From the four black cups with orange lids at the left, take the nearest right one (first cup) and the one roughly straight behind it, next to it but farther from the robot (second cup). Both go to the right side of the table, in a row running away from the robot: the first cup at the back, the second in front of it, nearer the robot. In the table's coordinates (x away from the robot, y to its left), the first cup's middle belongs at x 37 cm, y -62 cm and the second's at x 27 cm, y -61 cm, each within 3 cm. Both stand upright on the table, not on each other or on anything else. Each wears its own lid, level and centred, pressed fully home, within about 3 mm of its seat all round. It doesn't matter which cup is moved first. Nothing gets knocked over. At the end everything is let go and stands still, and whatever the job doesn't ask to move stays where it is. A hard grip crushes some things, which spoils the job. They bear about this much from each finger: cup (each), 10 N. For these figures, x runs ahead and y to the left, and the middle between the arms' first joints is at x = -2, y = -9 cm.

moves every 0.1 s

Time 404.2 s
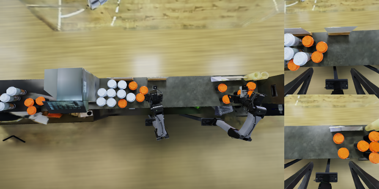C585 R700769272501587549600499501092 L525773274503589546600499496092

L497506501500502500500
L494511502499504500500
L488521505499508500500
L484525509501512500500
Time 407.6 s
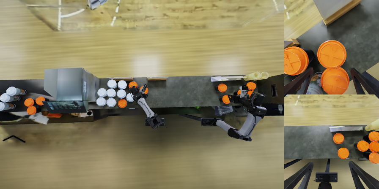C585 R700769272501587549600499501092 L501822285525592531582498443092

L506523510
L505519512
L506520511
L505516507
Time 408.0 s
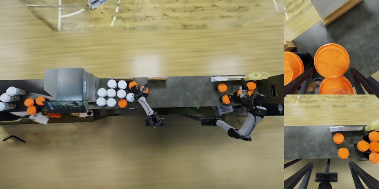C585 R700769272501587549600499501092 L503827287525592532581498442092

L504513507
L505511508
L506512508
L507513506498497500500
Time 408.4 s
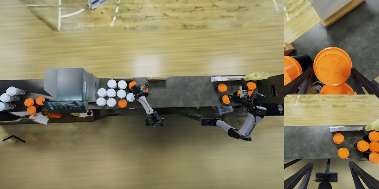C585 R700769272501587549600499501092 L504829290525591533581499442092

L505511504498497500500
L505510504498497500500
L506510504
L505509504
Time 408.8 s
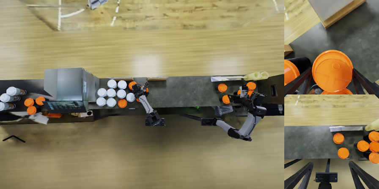C585 R700769272501587549600499501092 L505830291525591532582498442092

L504508503
L502507501
L502506500
L502506500
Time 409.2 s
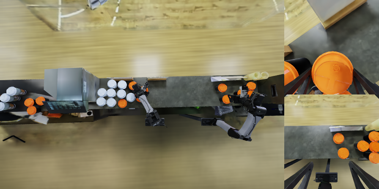C585 R700769272501587549600499501092 L505831291525591532582498443092

L502506500
L502505499
L500504499
L499502499
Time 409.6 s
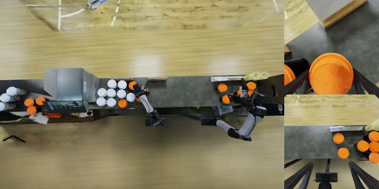C585 R700769272501587549600499501092 L506832291525592532583497444092

hold
hold
hold
hold
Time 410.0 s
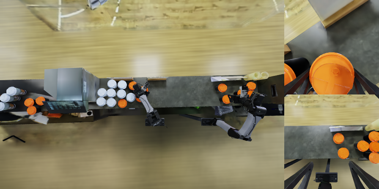C585 R700769272501587549600499501092 L506832291524592532583498444092

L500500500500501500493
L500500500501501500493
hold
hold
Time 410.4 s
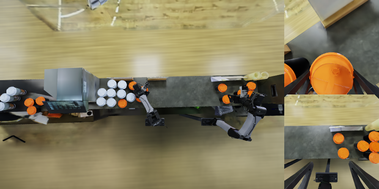C585 R700769272501587549600499501092 L506832291524592532583498444087

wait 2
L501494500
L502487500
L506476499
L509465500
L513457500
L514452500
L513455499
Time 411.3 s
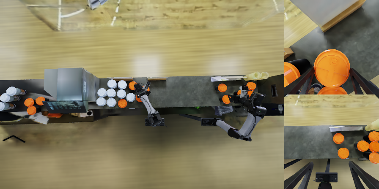C585 R700769272501587549600499501092 L509825292524592531582498442086

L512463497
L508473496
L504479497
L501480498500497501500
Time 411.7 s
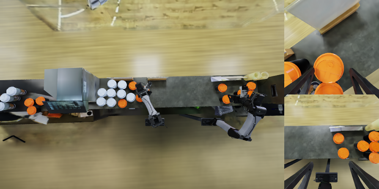C585 R700769272501587549600499501092 L512822291525592530582497442085

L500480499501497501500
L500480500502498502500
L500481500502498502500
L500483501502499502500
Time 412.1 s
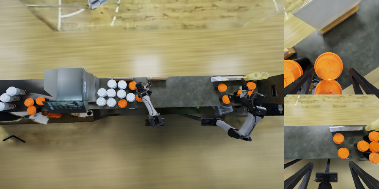C585 R700769272501587549600499501092 L512819291524592531582498443085

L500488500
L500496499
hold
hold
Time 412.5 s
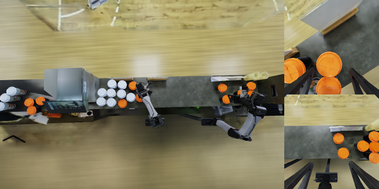C585 R700769272501587549600499501092 L512817291523592532583499444085

hold
hold
L497506499500500500506
L494511498500500500506
L490520496
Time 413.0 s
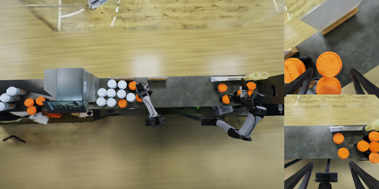C585 R700769272501587549600499501092 L512817291523592532583498444091

L489528494
L489525495
L490524500
L492524504502502500500
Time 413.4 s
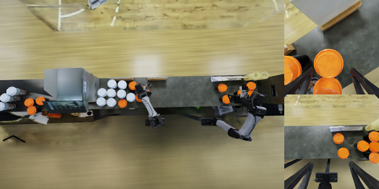C585 R700769272501587549600499501092 L510822289523592531584498445091

L494527504
L494524503
L496523504
L497523504
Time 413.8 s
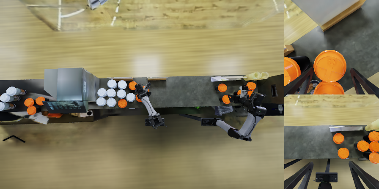C585 R700769272501587549600499501092 L509825290522592532584499445091

L498524503
L499524503
L500524503
L502523504
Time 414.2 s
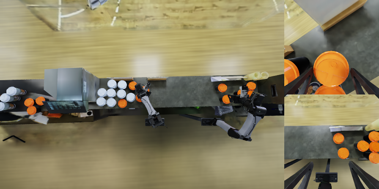C585 R700769272501587549600499501092 L509827291522592533583499445091

L501521503
L500519501
L501517501
L501517500
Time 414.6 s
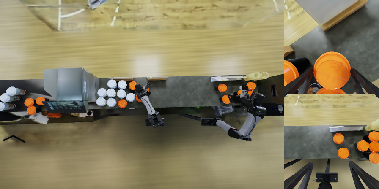C585 R700769272501587549600499501092 L509828291522592533583500445091

L501517500
L501517499
L502514499
L501508500
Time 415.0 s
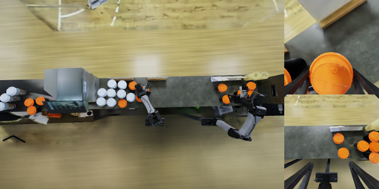C585 R700769272501587549600499501092 L509832291523592531583498445091

L500502502
hold
hold
hold
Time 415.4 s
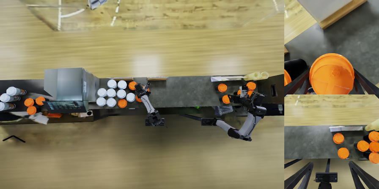C585 R700769272501587549600499501092 L509832291523592532583498445091

hold
hold
hold
hold
L500500499500500500494
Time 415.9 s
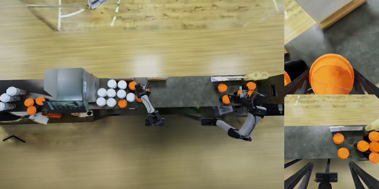C585 R700769272501587549600499501092 L509832291524592532583498444090

L500500499500500500494
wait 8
L502493499
L503487499
L505476499
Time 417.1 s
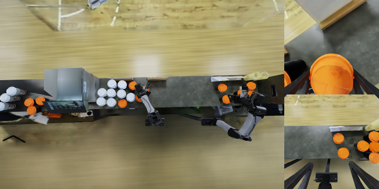C585 R700769272501587549600499501092 L509832291524592532583498444087

L508464499
L512457499
L514452502503499501500
L513457501503498501500
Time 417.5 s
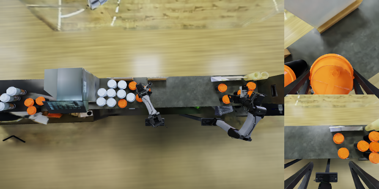C585 R700769272501587549600499501092 L513825291525592531581497442087

L511464499501497501500
L507473499501497501500
L503478500501497501500
L499480501502497502500
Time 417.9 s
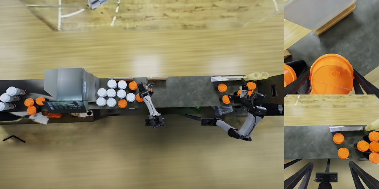C585 R700769272501587549600499501092 L515822290526592529581496442087

L498480502503497502500
L498480503503497502500
L498479504503497502500
L498482504503497502500
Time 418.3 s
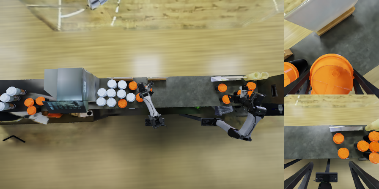C585 R700769272501587549600499501092 L515819291525592531582497443087

L498489502502498502500
L499498499
L499502499
L499502500
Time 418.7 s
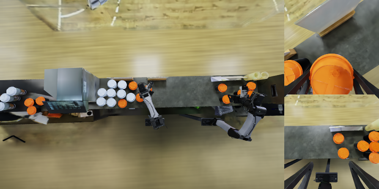C585 R700769272501587549600499501092 L515817291524592533583499444087

L499502500
hold
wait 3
L507501500
L514500499
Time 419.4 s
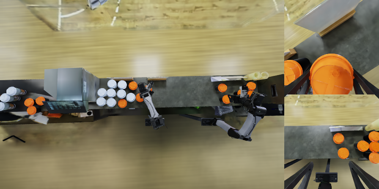C585 R700769272501587549600499501092 L516817291523592532583499444087

L528500497
L536499494
L547498493
L552497496501497500500
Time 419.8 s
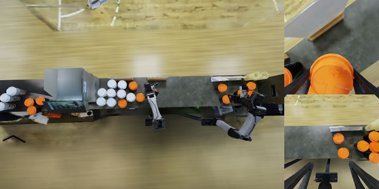C585 R700769272501587549600499501092 L530816289524592530580498441087

L561498496501496500500
L566499497501495500500
L568500497501493500500
L567499498502492500500
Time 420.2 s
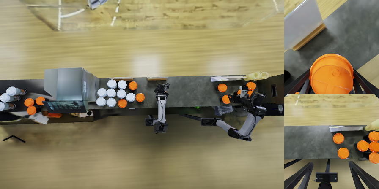C585 R700769272501587549600499501092 L555815285525593527578498437087

L566500499502491500500
L566500500503490500500
L567499503503490500500
L570499507503490500500
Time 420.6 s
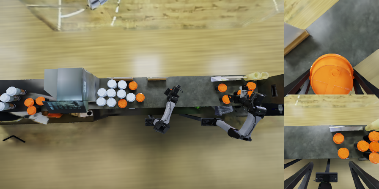C585 R700769272501587549600499501092 L579814280524593527578498437087

L570500511504490499500
L569502510504491499500
L564504509504491499500
L561506510504492499500
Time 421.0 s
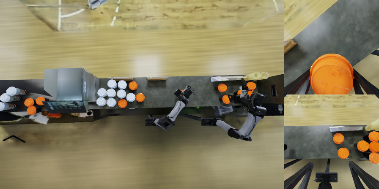C585 R700769272501587549600499501092 L602815278523593528579499439087

L552515510503492500500
L544524510503493500500
L531532511503494500500
L523536512503495499500
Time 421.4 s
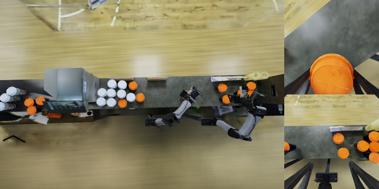C585 R700769272501587549600499501092 L615821277521594528581499441087

L515533513504495499500
L510534511504496499500
L505533509503497500500
L504529508503498500500
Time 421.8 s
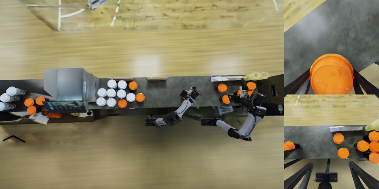C585 R700769272501587549600499501092 L617828278522593529582499443087

L503522509503498500500
L503517508503498501500
L502515508503499501500
L501515507
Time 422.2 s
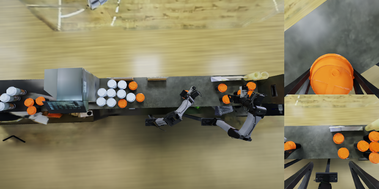C585 R700769272501587549600499501092 L618829279523592530582498443087

L501515506
L500515505
L499514504
L499508503
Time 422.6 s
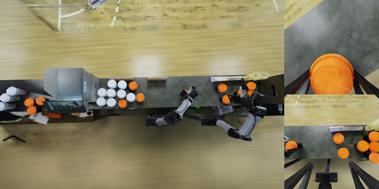C585 R700769272501587549600499501092 L618832280522592531582500443087

L501502502
L500501501
hold
hold
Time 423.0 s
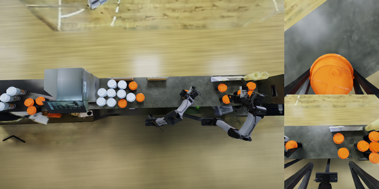C585 R700769272501587549600499501092 L618832280522592533583500444087

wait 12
L499501499499499501505
L499501499499500500505
hold
L500497500
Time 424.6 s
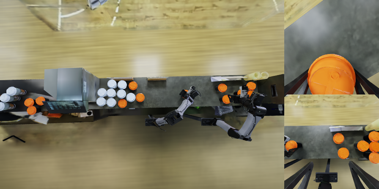C585 R700769272501587549600499501092 L618833280521592532583501444091

L500496499
L500496500
L499488498
L497481495
L495466492
L495450490
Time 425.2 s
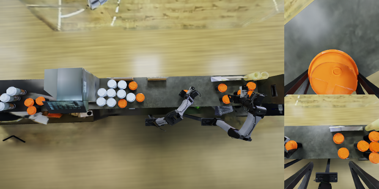C585 R700769272501587549600499501092 L616833278517594529583502444091

L487431488503499496500
L479421486504498495500
R495503500500499500500 L460433485506488497500
R490506500500497500500 L446451487508477498500
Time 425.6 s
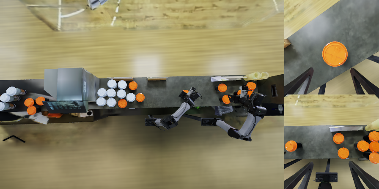C585 R700769272501587549600499501092 L611816275520592532583501445091

R481512500500495500500 L434474490508469500500
R474513501501493500500 L426491494508464502500
R466515501503491500500 L424496499509462501500
R462516502505490500500 L424494502512460500500
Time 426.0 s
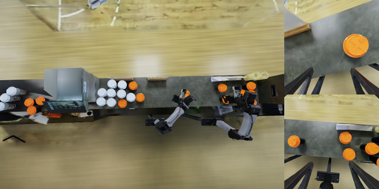C585 R691776272495589544599501510092 L591812271507591542595506471091

R455521503505488499500 L425491502513460500500
R450524505506487499500 L426489503514460500500
R446527507506487500500 L426491502514460500500
R445527508506487501500 L424493500514461501500
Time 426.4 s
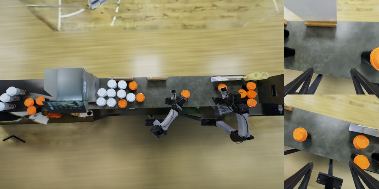C585 R671788270485590541595501532092 L567812270487585550599508513091

R444526510507488501500 L424494498514461501500
R443526511507489501500 L424495497514462501500
R444527512507493501500 L425496496514462501500
R446529514506497501500 L425497496514462502500
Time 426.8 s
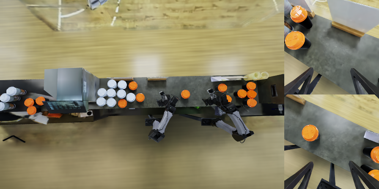C585 R652799269478589539588501547092 L544813269466580549587506550091

R451528514505499501500 L426498496511469502500
R454525514505501502500 L426499496509476502500
R459521513505502502500 L432499498508484502500
R461520511505501501500 L441498501507490502500
